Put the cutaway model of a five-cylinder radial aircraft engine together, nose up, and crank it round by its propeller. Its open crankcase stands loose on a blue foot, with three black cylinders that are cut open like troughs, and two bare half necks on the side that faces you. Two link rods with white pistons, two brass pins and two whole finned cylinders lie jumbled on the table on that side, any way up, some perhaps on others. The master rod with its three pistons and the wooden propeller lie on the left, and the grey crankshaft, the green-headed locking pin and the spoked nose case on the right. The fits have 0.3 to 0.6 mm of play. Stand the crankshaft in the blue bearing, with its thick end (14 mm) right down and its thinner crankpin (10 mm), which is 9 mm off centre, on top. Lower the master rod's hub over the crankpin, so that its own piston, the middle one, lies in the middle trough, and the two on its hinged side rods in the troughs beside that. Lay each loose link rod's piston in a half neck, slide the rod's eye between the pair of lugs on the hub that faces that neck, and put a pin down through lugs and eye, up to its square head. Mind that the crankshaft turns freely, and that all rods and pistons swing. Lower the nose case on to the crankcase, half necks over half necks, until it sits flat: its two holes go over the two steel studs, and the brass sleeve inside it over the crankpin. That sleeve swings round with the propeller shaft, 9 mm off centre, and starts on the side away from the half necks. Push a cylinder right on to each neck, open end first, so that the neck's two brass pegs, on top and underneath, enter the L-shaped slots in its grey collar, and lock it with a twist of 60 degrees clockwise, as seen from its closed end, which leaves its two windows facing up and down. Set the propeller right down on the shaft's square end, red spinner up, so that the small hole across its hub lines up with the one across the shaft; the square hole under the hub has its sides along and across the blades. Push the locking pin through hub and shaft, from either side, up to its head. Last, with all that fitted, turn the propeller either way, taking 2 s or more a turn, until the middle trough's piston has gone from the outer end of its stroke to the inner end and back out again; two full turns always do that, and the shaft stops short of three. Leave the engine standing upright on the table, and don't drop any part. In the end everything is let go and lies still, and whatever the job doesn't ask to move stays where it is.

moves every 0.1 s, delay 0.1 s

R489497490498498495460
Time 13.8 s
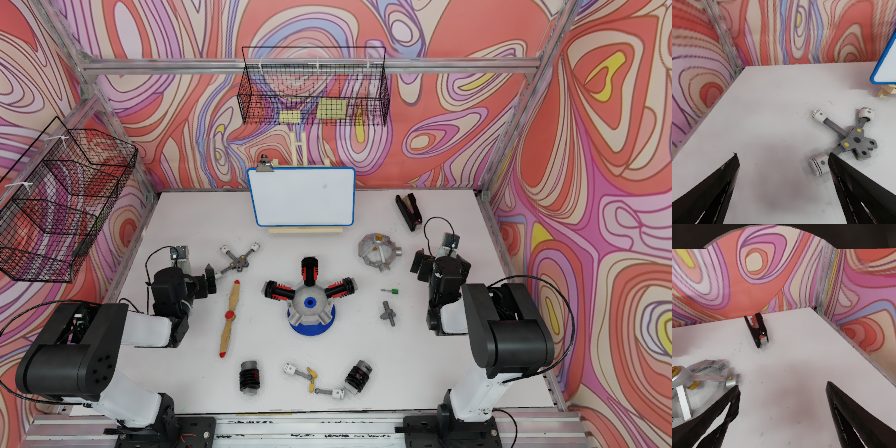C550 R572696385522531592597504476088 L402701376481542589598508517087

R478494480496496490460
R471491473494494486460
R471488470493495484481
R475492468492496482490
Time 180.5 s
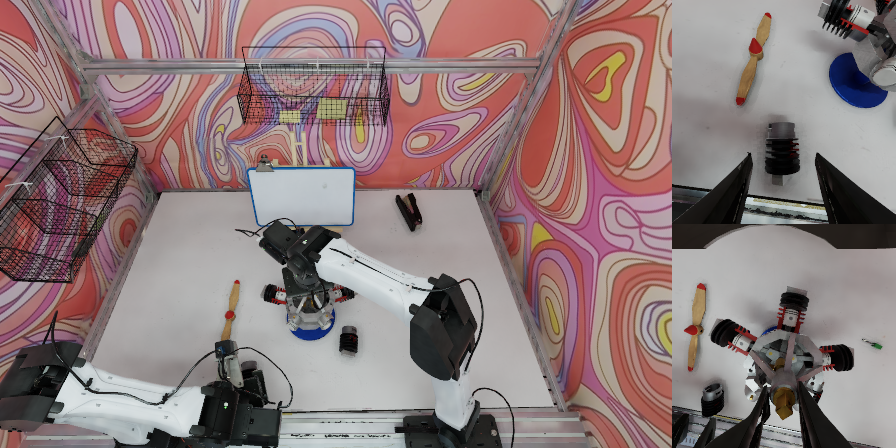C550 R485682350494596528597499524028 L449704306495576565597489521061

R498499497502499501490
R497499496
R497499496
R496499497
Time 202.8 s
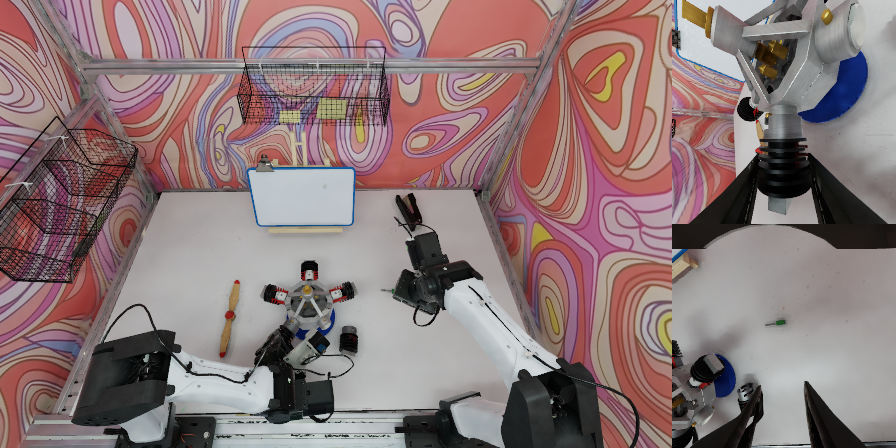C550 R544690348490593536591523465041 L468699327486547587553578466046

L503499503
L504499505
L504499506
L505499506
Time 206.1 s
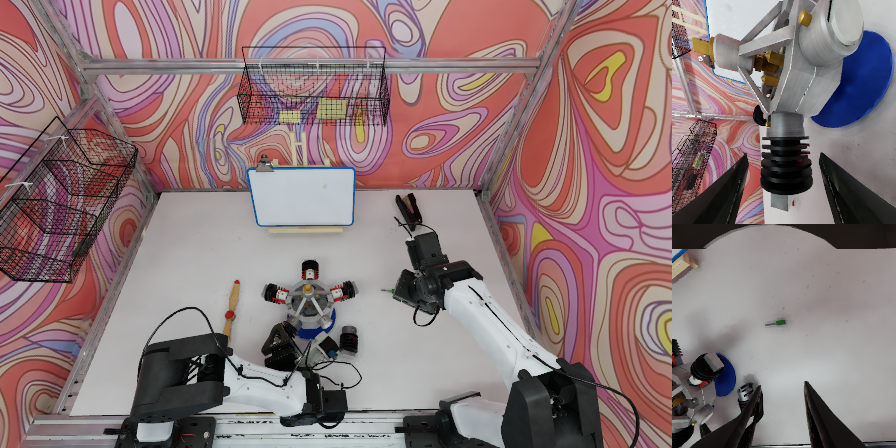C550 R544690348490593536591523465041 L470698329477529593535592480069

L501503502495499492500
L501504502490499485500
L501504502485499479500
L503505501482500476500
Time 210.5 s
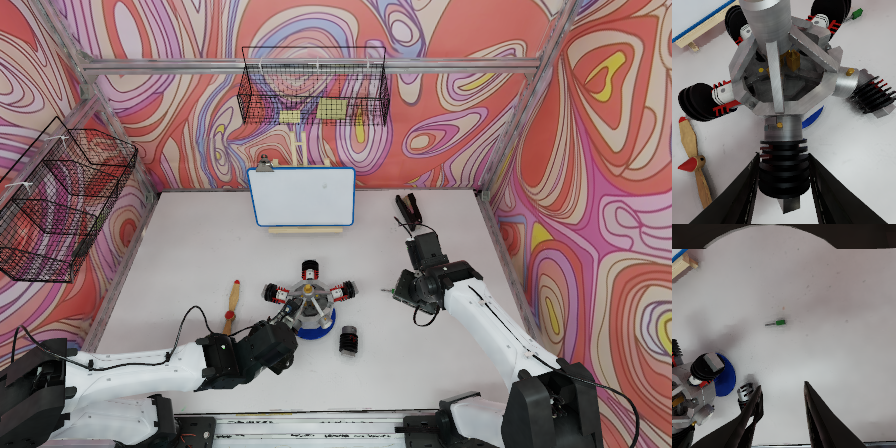C550 R544690348490593536591523465041 L470700329525575562584515447046

L501500500500500499492
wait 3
L500500501498500500490
L500499502497500501490
L500499502496501502490
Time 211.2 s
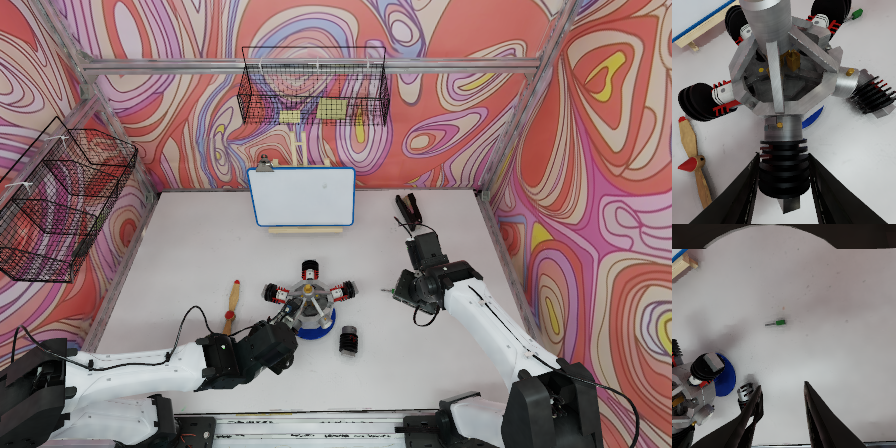C550 R544690348490593536591523465041 L470700329525575561584515447046

L501498502495501503490
L501499501497501505490
L501499500500501507490
L501499500504501510490
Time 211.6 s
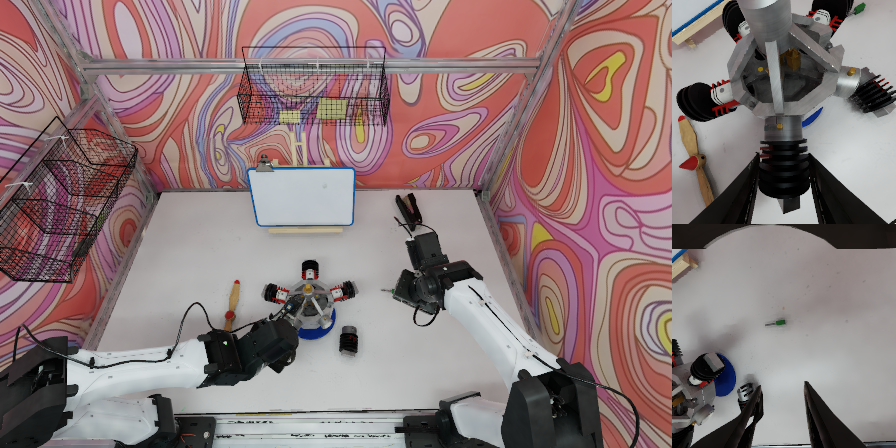C550 R544690348490593536591523465041 L470700329523577559583516447046

L500500501507501513490
L499500502509500516490
L499500501510500517490
L498500501510500518490
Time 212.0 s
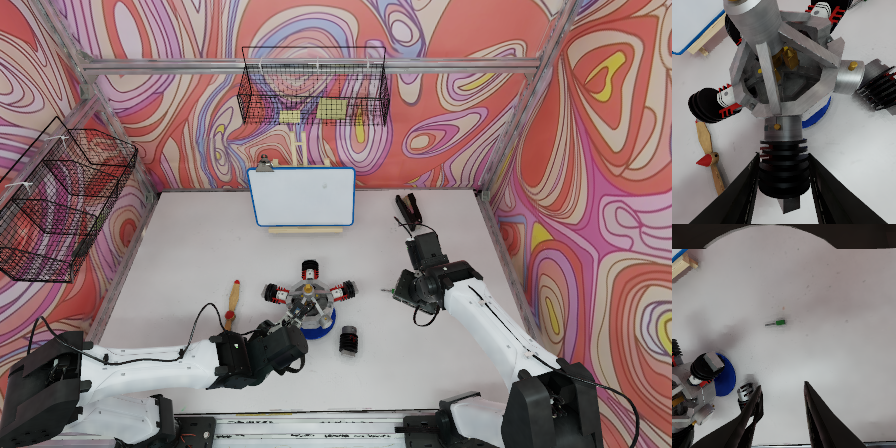C550 R544690348490593536591523465041 L471699329512574566580532449046

L497499501511500519490
L497499501511500519490
L496499501511500519490
L497499501511500519490
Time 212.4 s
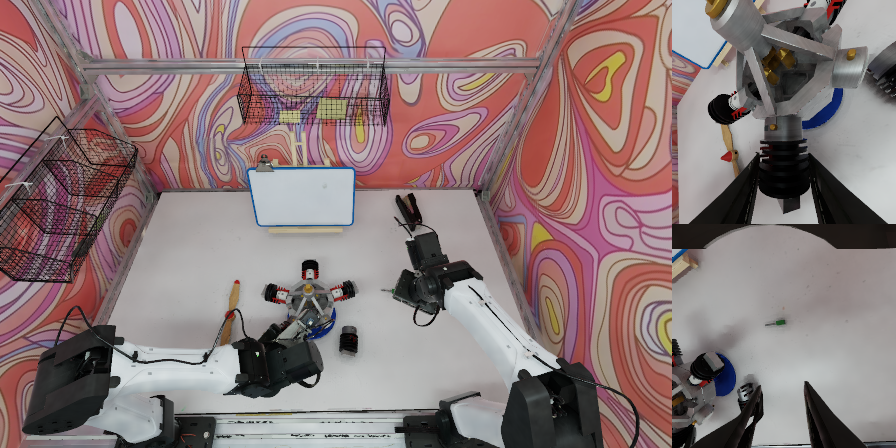C550 R544690348490593536591523465041 L471699329500567575572552454046

L496499501511499519490
L496499501511499520490
L496499500511499519490
L496499500510499519490
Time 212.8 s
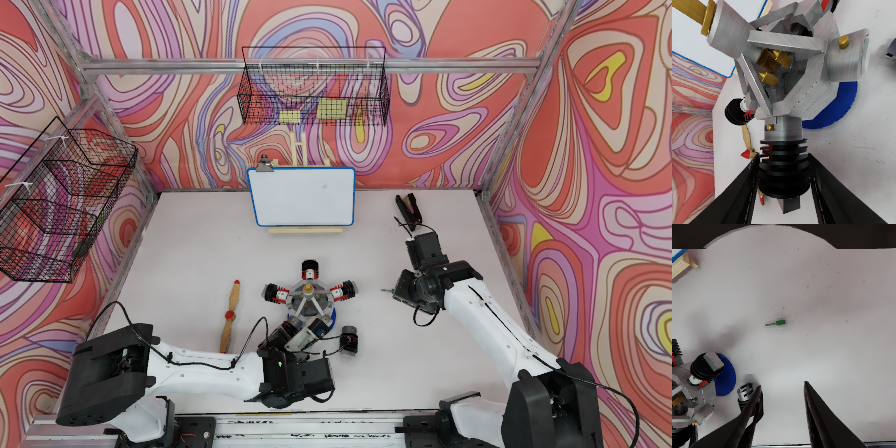C550 R544690348490593536591523465041 L471699329488555582561570462046

L496499500510499519490
L496499500510499520490
L496499500510500520490
L496499500510499520490
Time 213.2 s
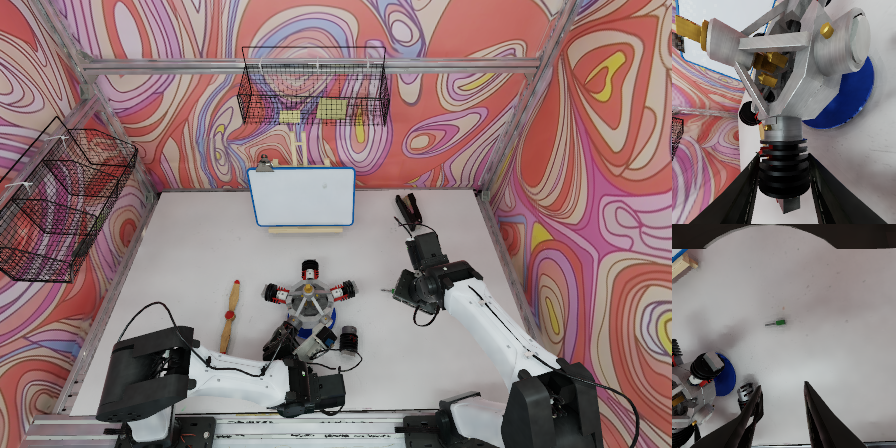C550 R544690348490593536591523465041 L471699329478540589545585473046

L496499500510499519490
L496499500509499517490
L496499500507499515490
L496499500504499510490
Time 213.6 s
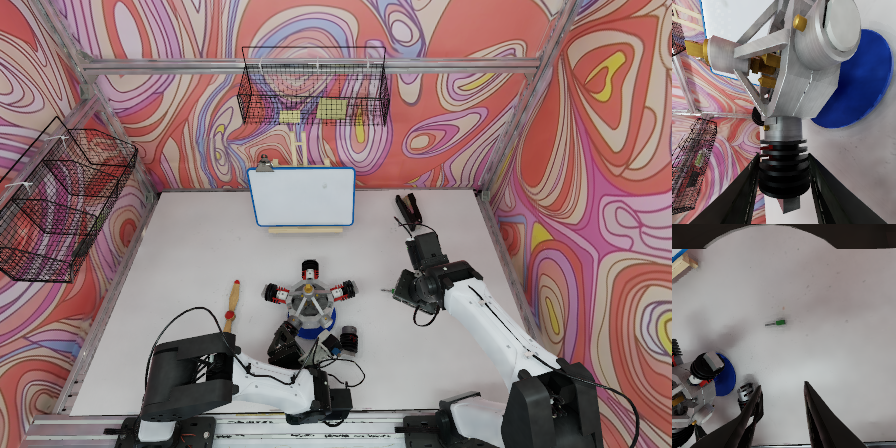C550 R544690348490593536591523465041 L471699329473527593531593482046

L496499500502499506490
L497499500500499504490
L497499499500499504490
L497499499500499504490
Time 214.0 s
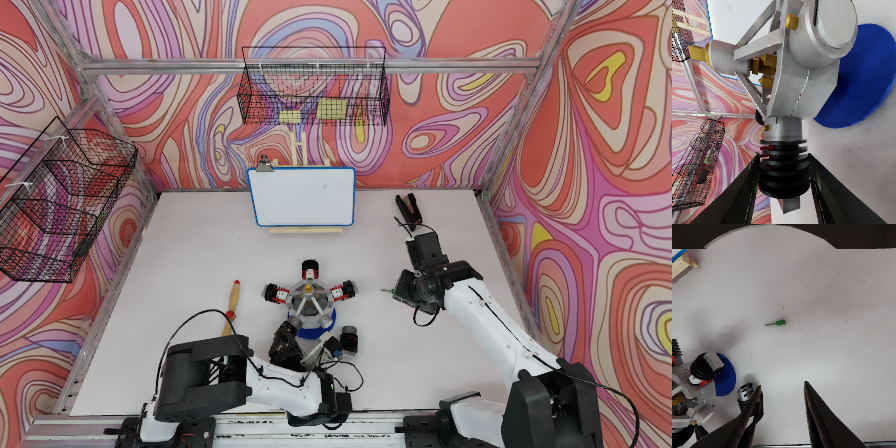C550 R544690348490593536591523465041 L471699329472525593530594483046

L497499499500499504490
L497499500499499503490
L497500500499500503490
L497500500499500503490
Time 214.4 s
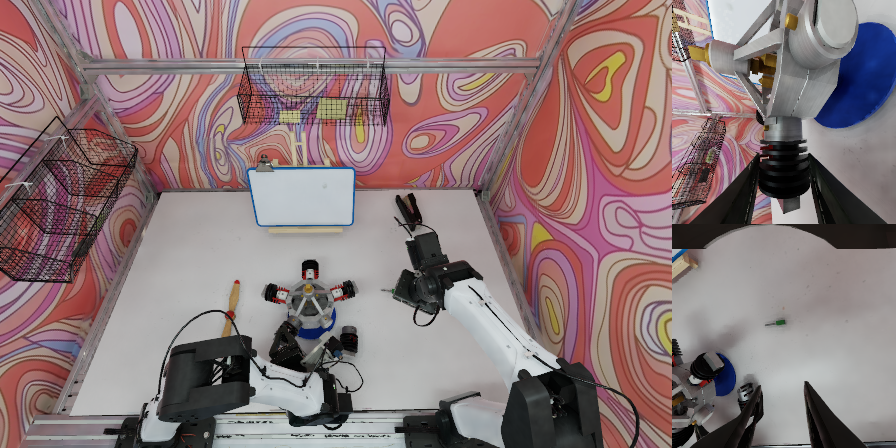C550 R544690348490593536591523465041 L471699329472525593529594484046

L497500499499500503490
L497499499
L497499499
L497500500
R500500500500500500521 L497500500499500502530
R500500500500500500521 L497500501499499502530
R500500500500500500512 L498500501500500501520
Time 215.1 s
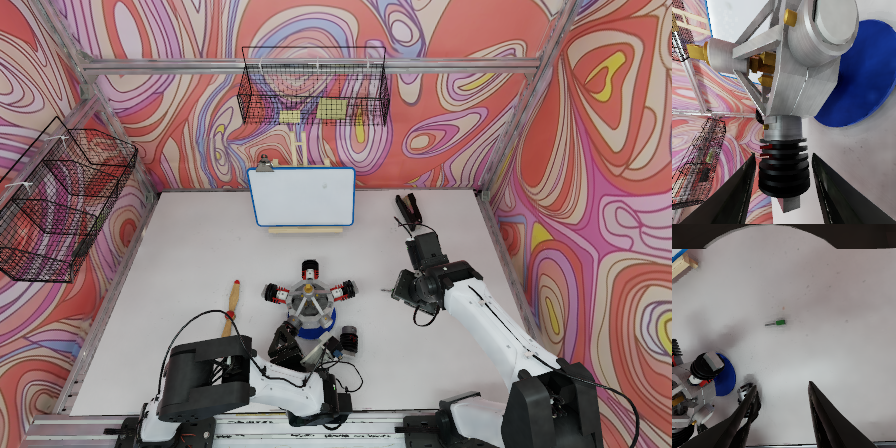C550 R544690348490593536591523465061 L470699329471525592528594483074

L501499501
L503499501
L503499501502501498500
L506498497
L509497493
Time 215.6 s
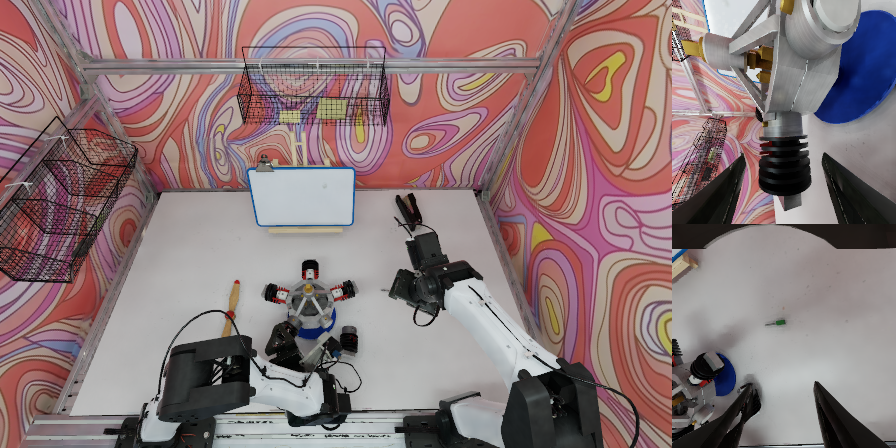C550 R544690348490593536591523465061 L469699329470525592527595483075

L514493486
L520489480501501497500
L519482477500500495500
L514478478500499493500
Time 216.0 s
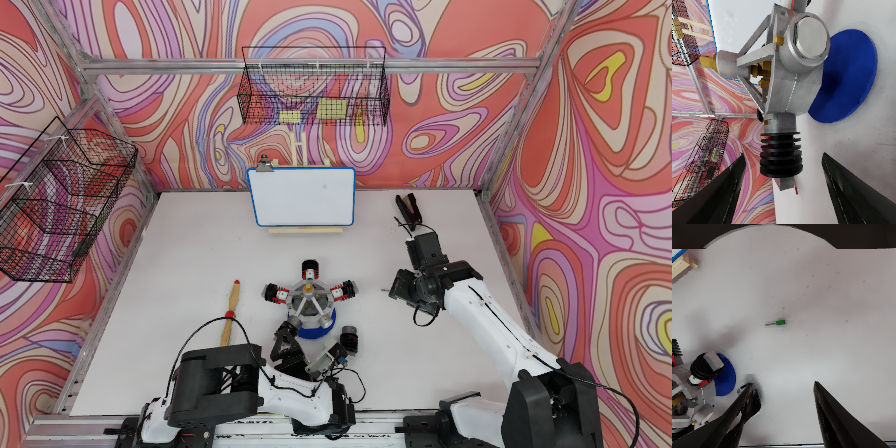C550 R544690348490593536591523465061 L475697324473525593527595483075

L504468487499497489500
L497459494498496484500
L494455498497496481500
R488505493505499499500 L491452499496495479500
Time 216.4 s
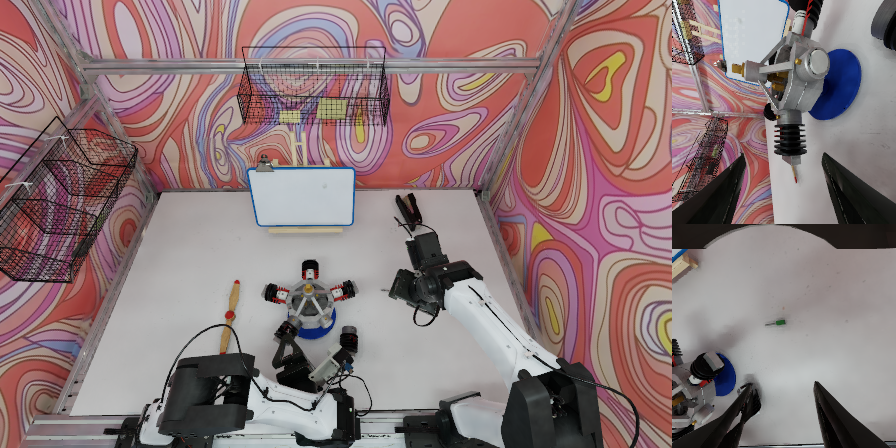C550 R543691348490593536591523466061 L476686320475530592540590481075

R476510486511498498500 L487456499494495481500
R475509486513498499500 L488469500494496486500
R475504491518500500500 L481481500490494490500
R474502497521502500500 L474492501486493494500
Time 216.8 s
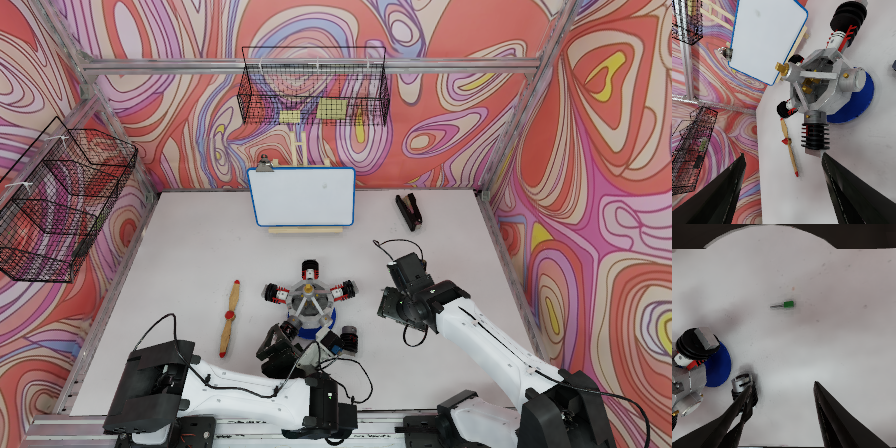C550 R535696340490590543594522475061 L471677320475540588553582478075

R477502498519502500500 L475498500486494497500
R476502497520503501500 L474502502485494493500
R475501498522505501500 L476505502485494489500
R477499498520504502500 L481505503487494489500
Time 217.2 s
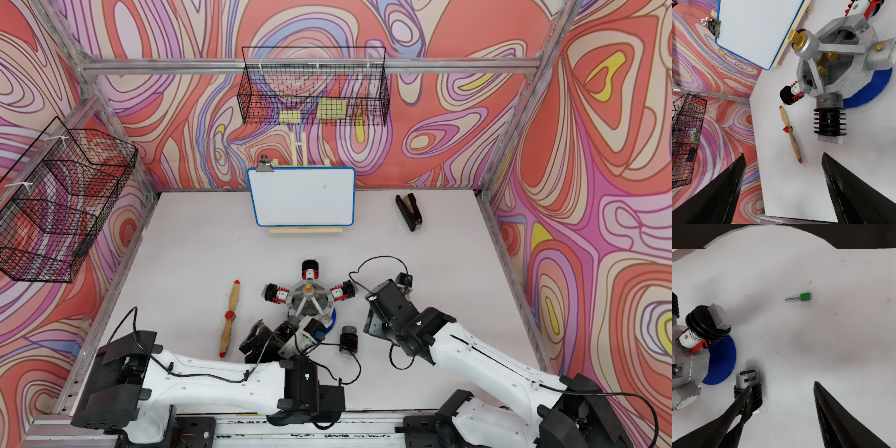C550 R527700335490584553596522483061 L462678321470551581556578472075

R476500497521505502500 L484505505487494485500
R475501497522506503500 L486507507487495482500
R477502496520504502500 L487507507489496484500
R477502496520505503500 L489504510489496481500
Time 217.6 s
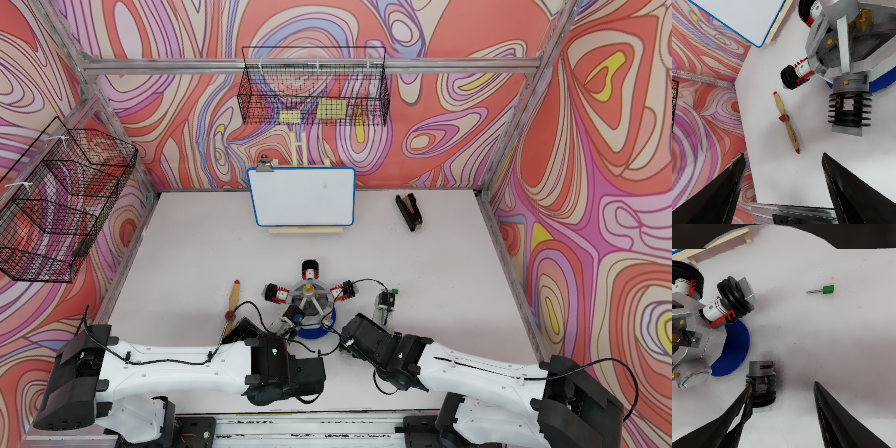C550 R518705329489575565597522492061 L453680323469564570567567468075

R474500496522505504500 L491505513489496480500
R476499496520504503500 L493505512490497482500
R487495501515505504500 L492507517490497480500
R497489508511507506500 L492510522489497478500
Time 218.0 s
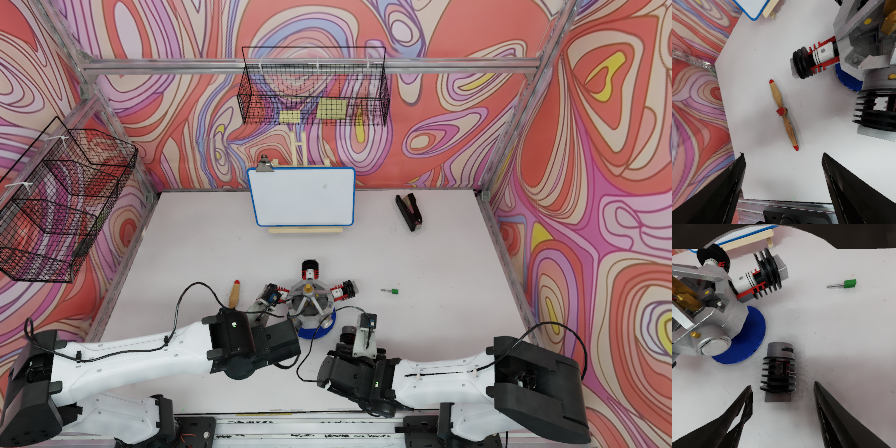C550 R510707325488564576597523496061 L445682328474577558580551468075

R501489509507506505500 L489518527488496477500
R502493507505505503500 L493520529490498476500
R503495505504503502500 L503520526493502478500
R502495505504503501500 L506521528495503478500
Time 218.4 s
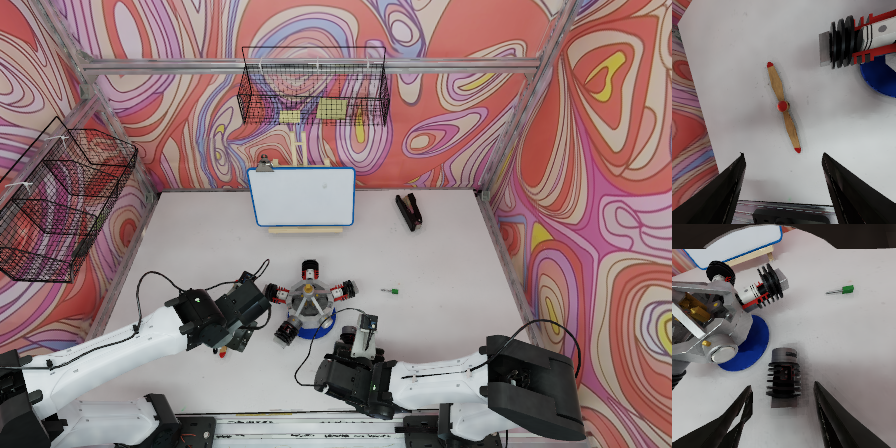C550 R510706327489561578596526493061 L435690333479587544589536472075

R502496504503502501500 L507521531496502478500
R502498502 L505521534498501479500
L509515530500503483500
L510512528502504484500
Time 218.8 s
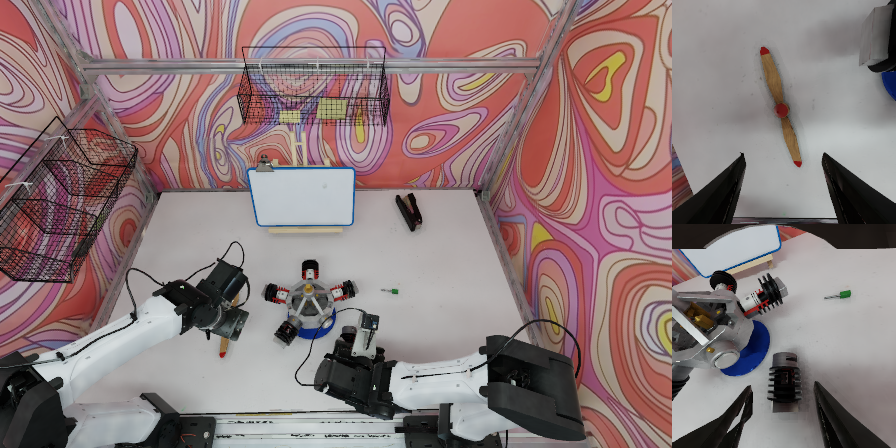C550 R510705327490559580596527493061 L431700338489594533595520475075

L510508528503503485500
L507508527504502487500
L507506525504502489500
L507504523505503490500
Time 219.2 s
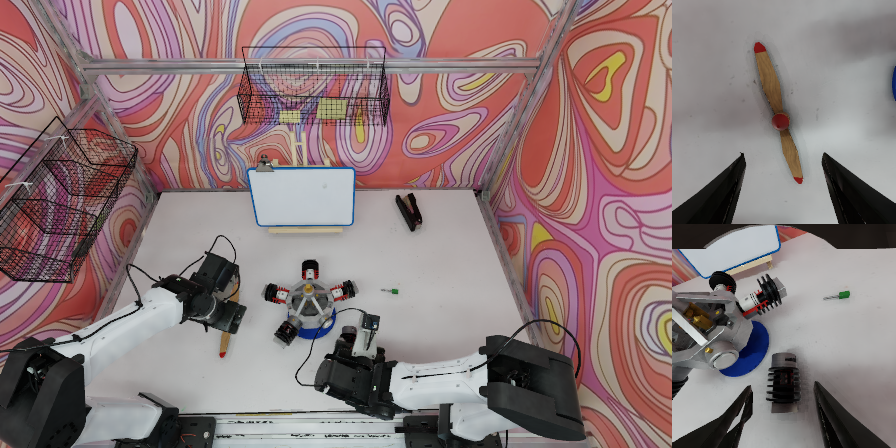C550 R511705327490559580596527493061 L430705342498596528596509475075

L507501523506502491500
L506500521506502492500
L506499520506502493500
L505499520506501493500
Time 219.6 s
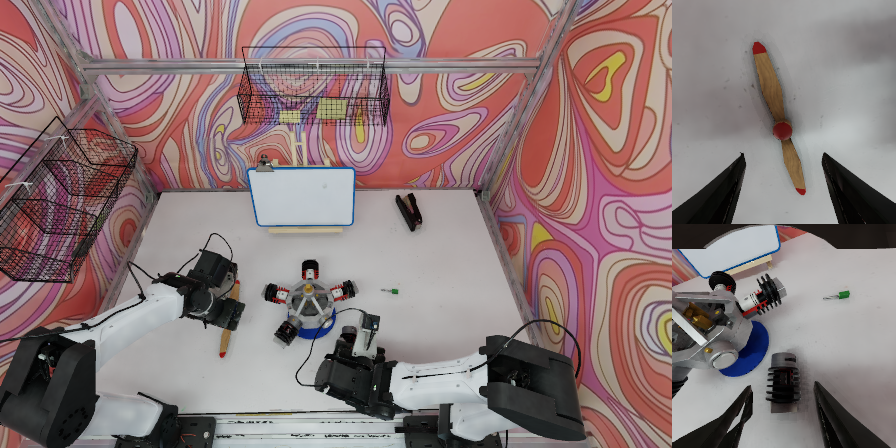C550 R511705327490559580596527493061 L429708344502597526597505476075

L505499520506501493500
L505498519506501494500
L507495517507502495500
L507493516507502495500
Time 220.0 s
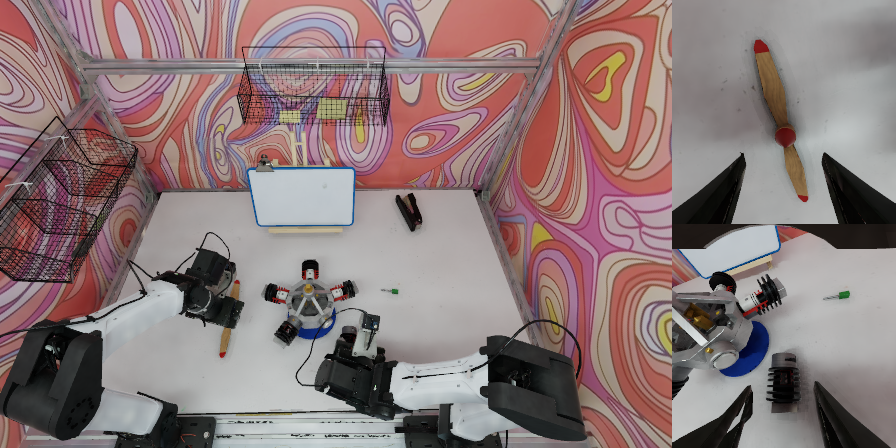C550 R511705327490559580596527493061 L428710345503597524597503477075

L507492516508502496500
L507492516508502496500
L507492516508502496500
L506493514507501497500
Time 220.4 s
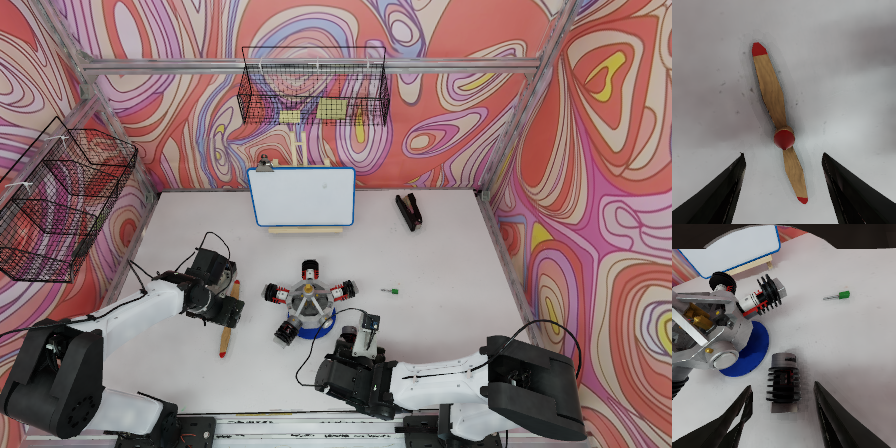C550 R511705327490559580596527493061 L429709347506596527597501475075

L504494511505501498500
L502495507504500498500
L501496504
L501497503
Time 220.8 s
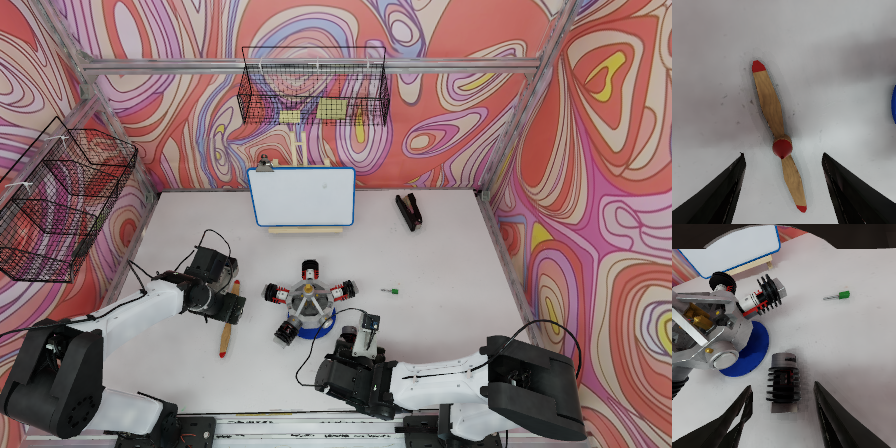C550 R511705327490559580596527493061 L430708349508595530597500475075

L500498501
hold
hold
hold
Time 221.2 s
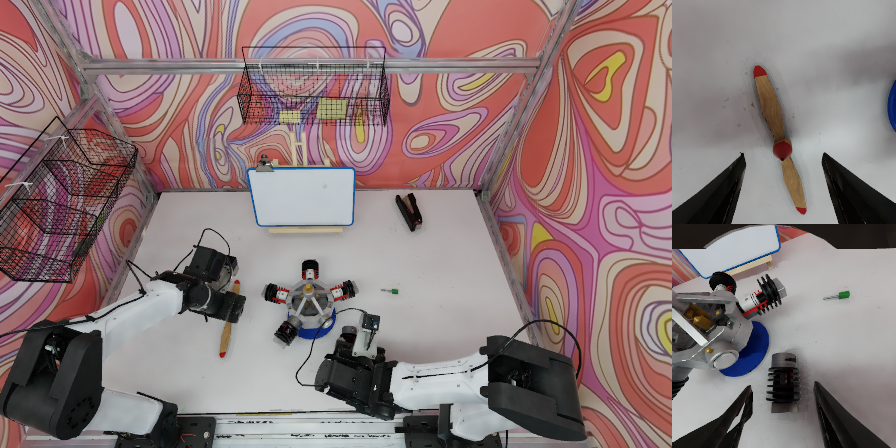C550 R511705327490559580596527493061 L430708350508595531597500475075

hold
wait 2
R498508501
R496514501499500501500
R495518501
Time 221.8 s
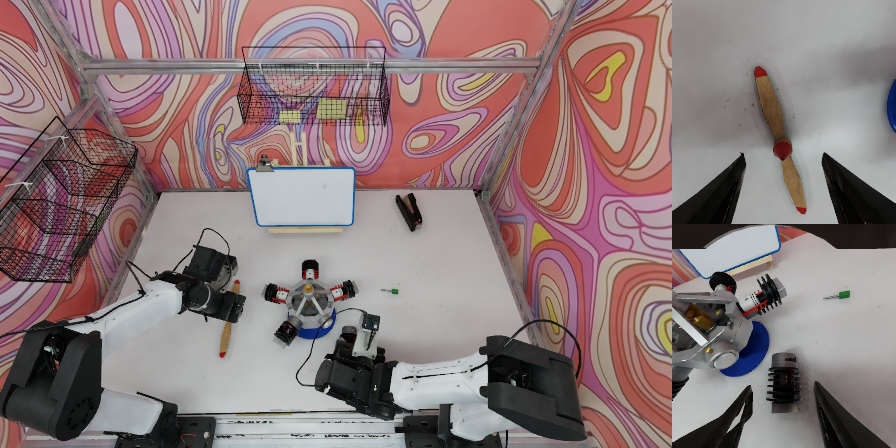C550 R510707327490559580596527493061 L430708350508595531597500475075

R494518501
R493514501
R493511501
R494509501
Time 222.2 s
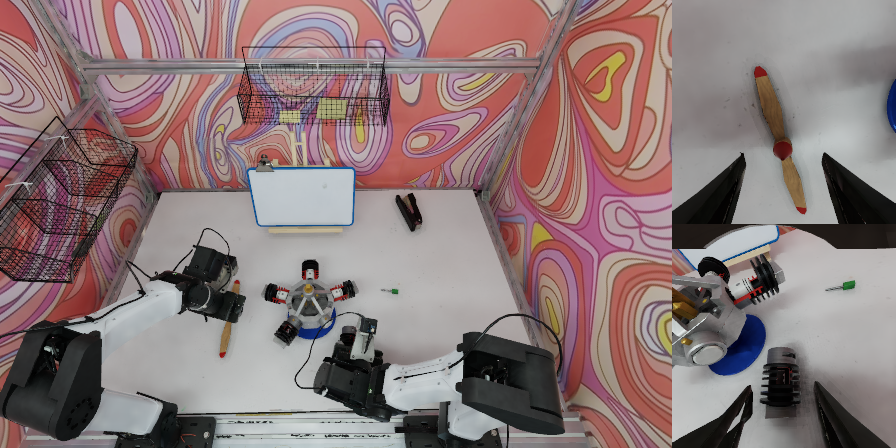C550 R510711328490560580596526493061 L430708350508595531597500475075

R495508500
R496509500
R496509500
R497510500
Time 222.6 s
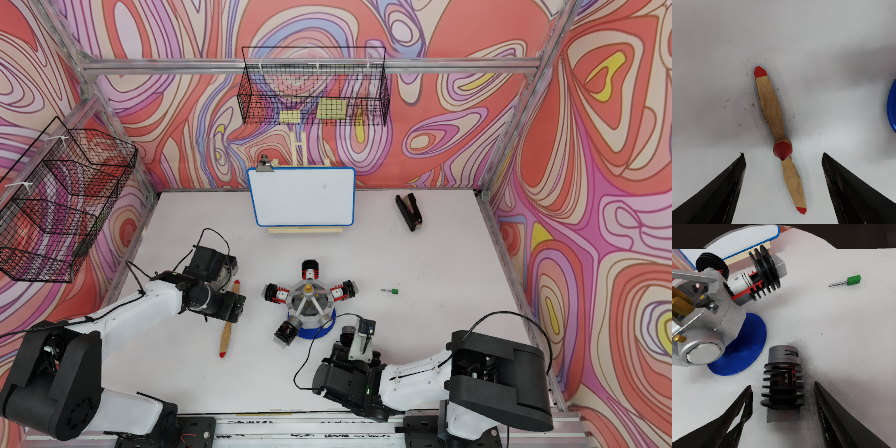C550 R509713328489559580596527492061 L430708350508595531597500475075

R497507500
R498505500
R499503500
R499504500
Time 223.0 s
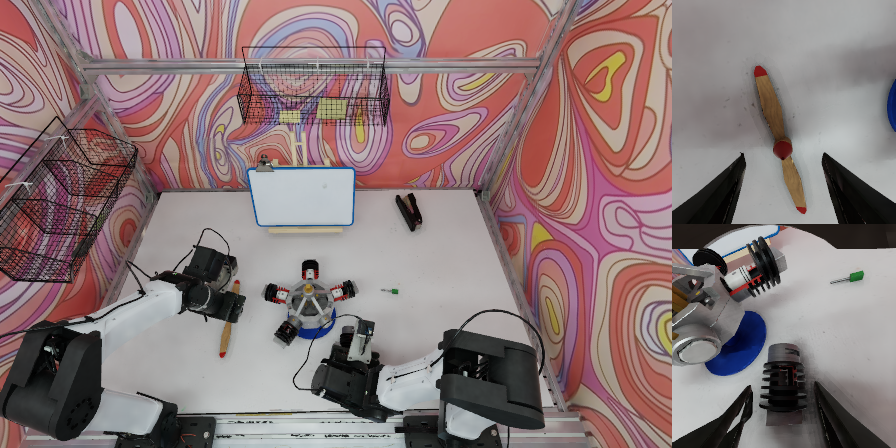C550 R508713328489559580596528492061 L430708349508595531597500475075

R500504499
R500504499
R500502500
hold
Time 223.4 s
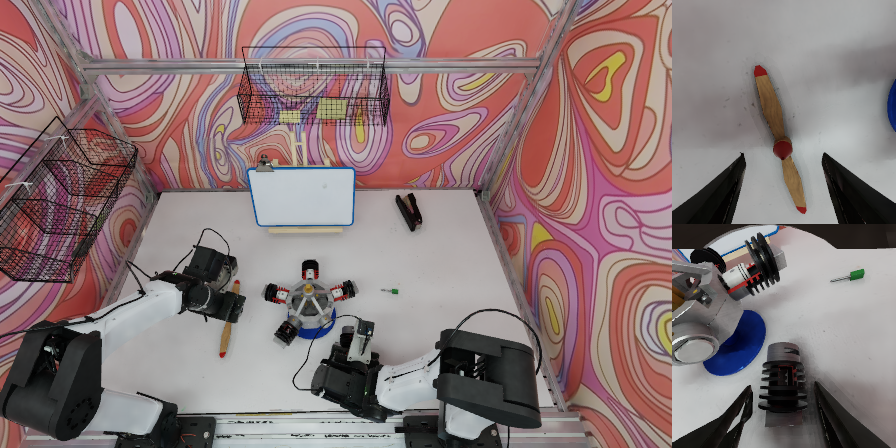C550 R508714328489559580596528492061 L430708349508595531597500475075

hold
hold
hold
R500500500500500500460
R500500500500500500460
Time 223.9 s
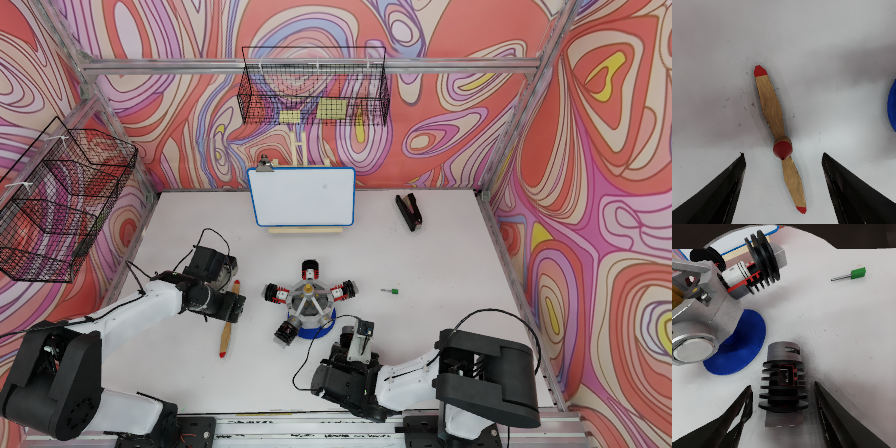C550 R508714328489560580596528492045 L430708349508595531597500475075

R500500500500500500460
R501500500500500500460
R501500500500500500460
hold
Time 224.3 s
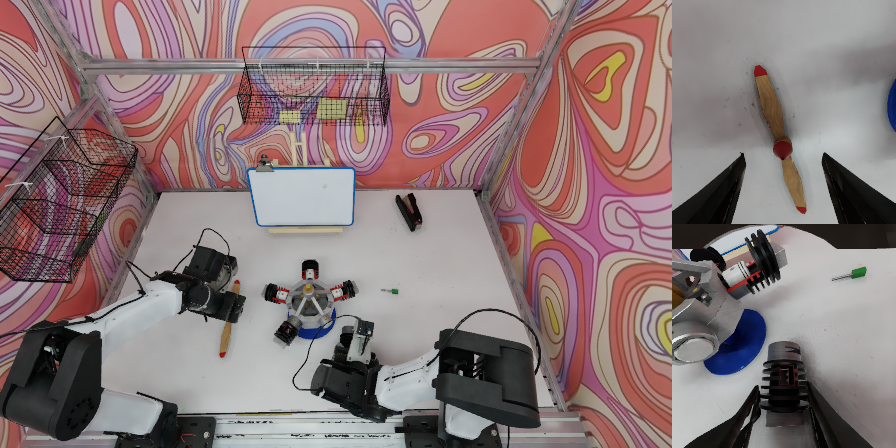C550 R508714328489560580596529492046 L430708349508595531597500475075

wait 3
R500493499
R500486499
R500482499501498497490
R498479501503498495490
R496481501506494489490
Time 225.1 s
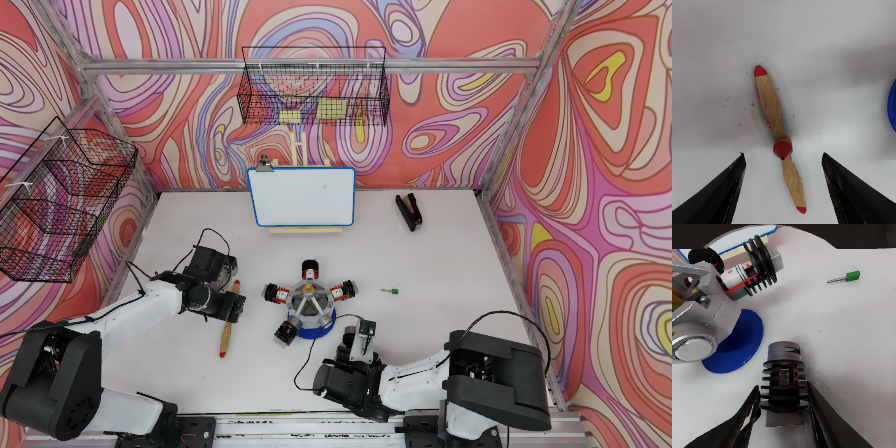C550 R510713327490561579597525492046 L430708349508595531597500475075

R495483501508492484490
R496484502511490480490
R497484504512490477490
R498484505513490475490
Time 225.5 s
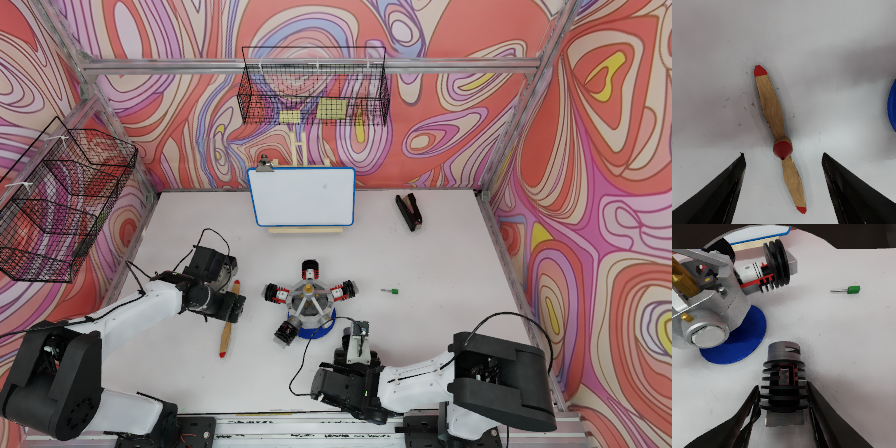C550 R509712326493559580600506505046 L430708349508595531597500475075

R498484505514489475490
R498483504514489475490
R498483504515489475490
R498482504515490475490
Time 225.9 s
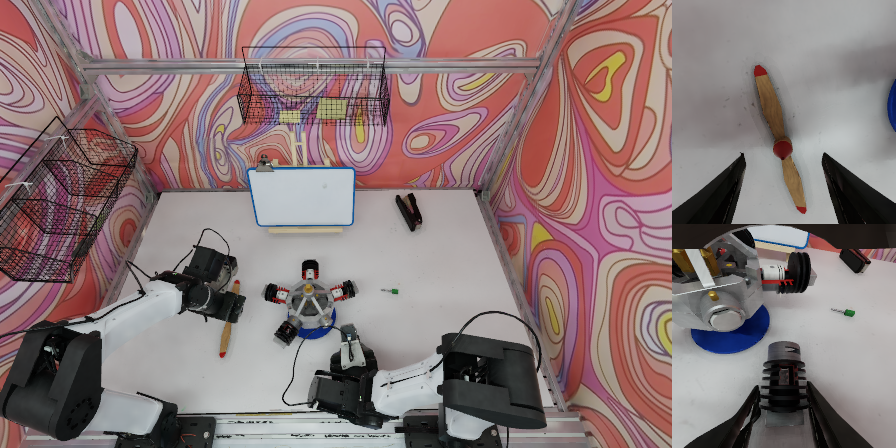C550 R510711325496554584597481517046 L430708349508595531597500475075

R497481504515490475490
R495480503515490475490
R495480503515490475490
R495480502515490474490
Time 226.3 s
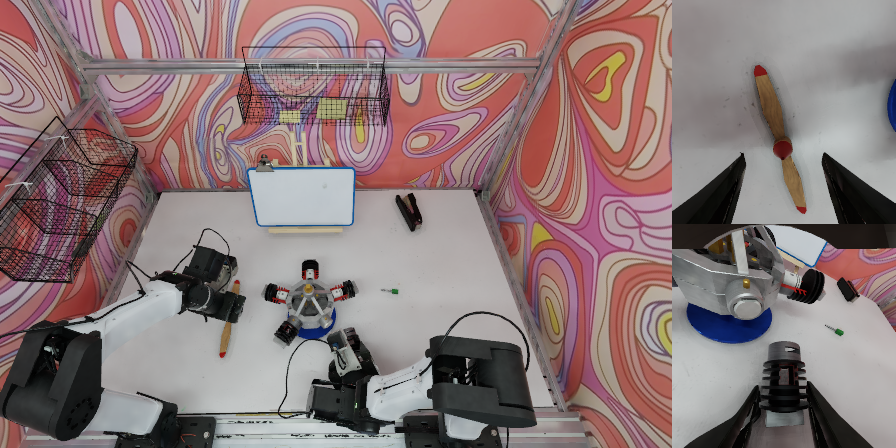C550 R510710325498547588587457525046 L430708349508595531597500475075

R496479502515491474490
R494479502515491474490
R494479501515491474490
R494479501515491474490
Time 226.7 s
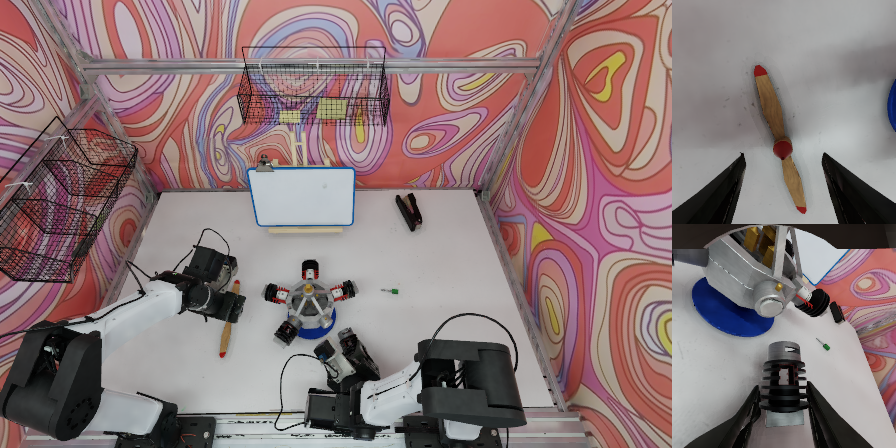C550 R510708324499541591573438529046 L430708349508595531597500475075

R494479500516491474490
R493478500516491474490
R493478499516491473490
R492478499516491474490
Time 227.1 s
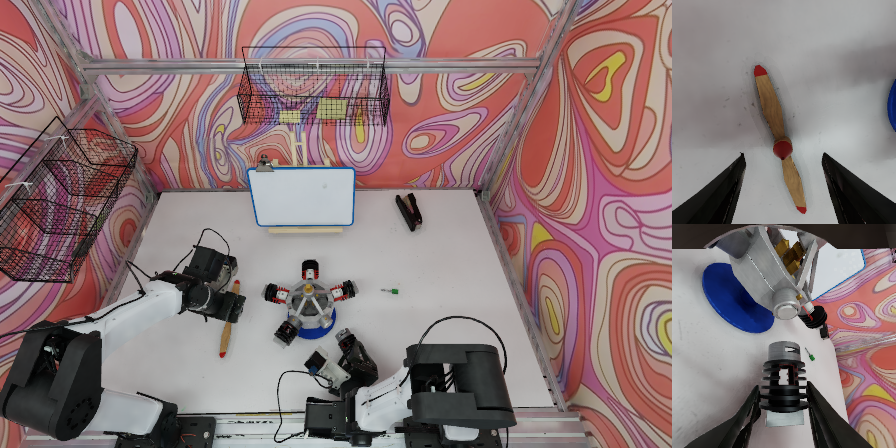C550 R510706323499532595549418529046 L430708349508595531597500475075

R492478498516491474490
R492479500515493478490
R492481501513494482490
R492483504511497489490
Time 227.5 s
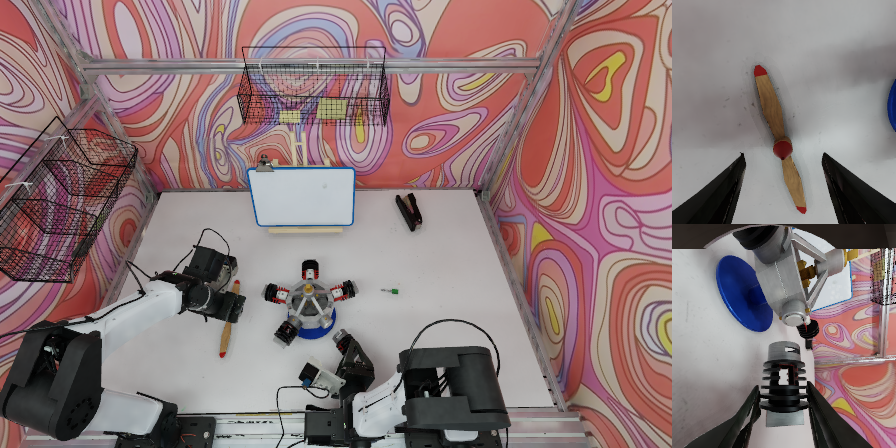C550 R509704323497526597530408525046 L430708349508595531597500475075

R491485505509498494490
R493487506508500497490
R494488506507500499490
R494488507506501500490
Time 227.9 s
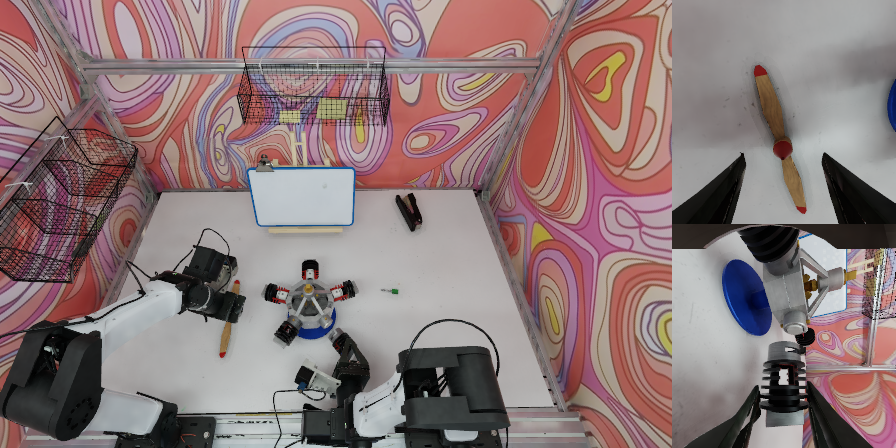C550 R507703323495524597524406524046 L430708349508595531597500475075

R495489507506501500490
R495488506506501501490
R497489504506501502490
R498489503506502502490
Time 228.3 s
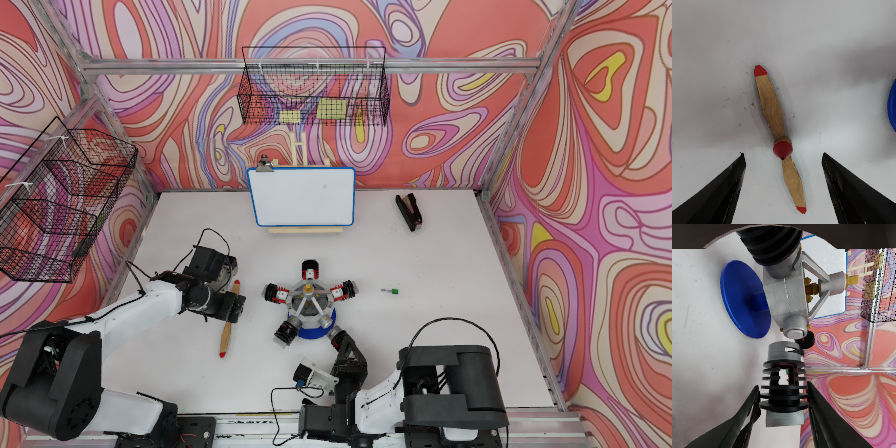C550 R506703325495523597522405524046 L430708349508595531597500475075

R498489503505502502490
R499489503505502502490
R498488503505502502490
R498489502505502502490
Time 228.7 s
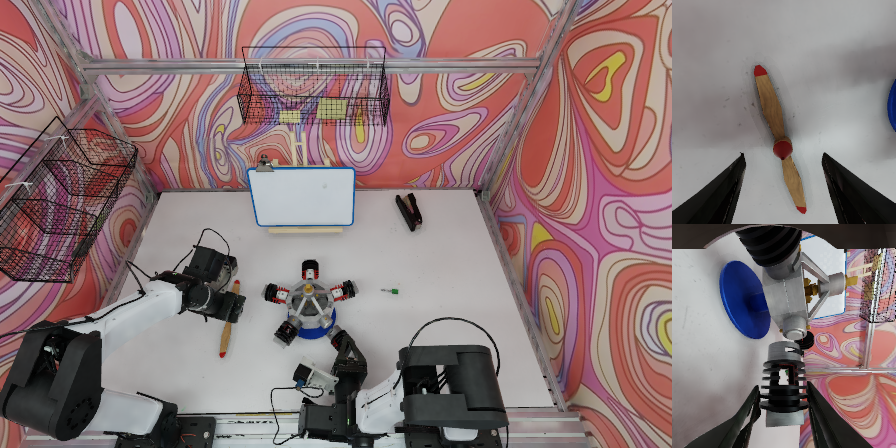C550 R506702325496522598522405522046 L430708349508595531597500475075

R498491501504501502490
R497494501502501502490
R498497500
R498498500
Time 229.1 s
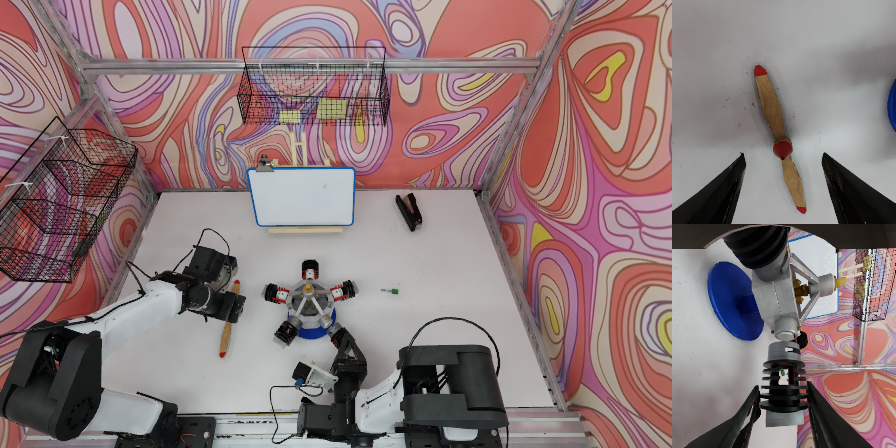C550 R505700325496518598524405519046 L430708349508595531597500475075

hold
hold
hold
hold
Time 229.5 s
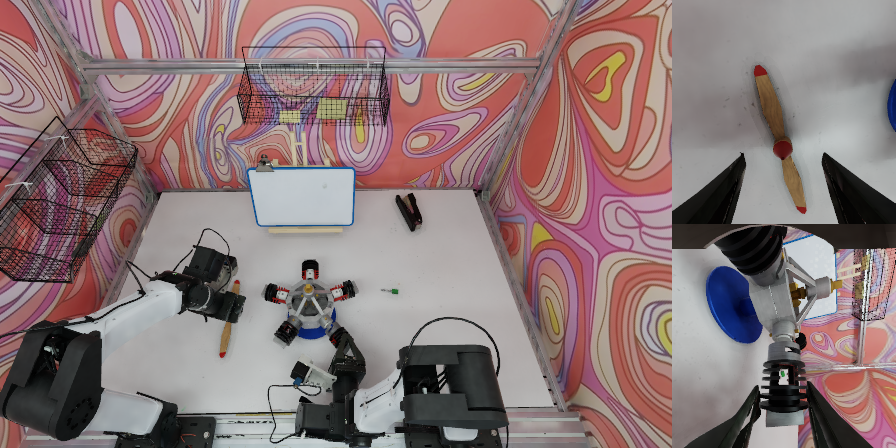C550 R505700325496518598524405518046 L430708349508595531597500475075

hold
hold
hold
R500500497
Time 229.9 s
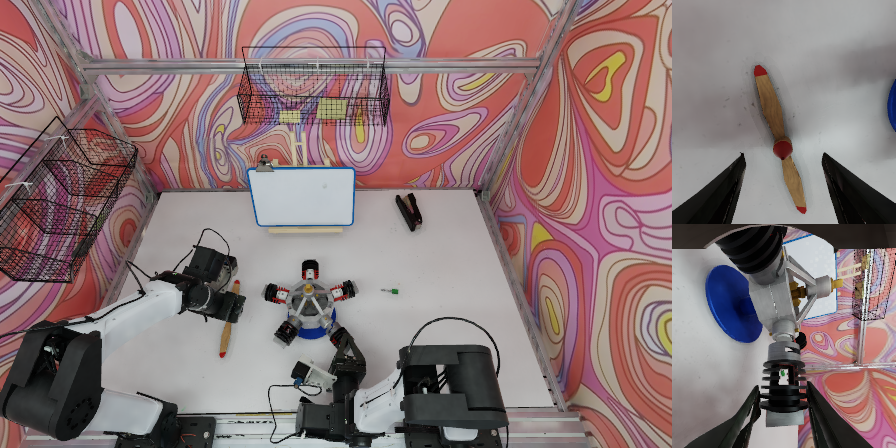C550 R505700325497518598524405518046 L430708349508595531597500475075

R501500494
R500500496
R500501498500500499490
R500503500
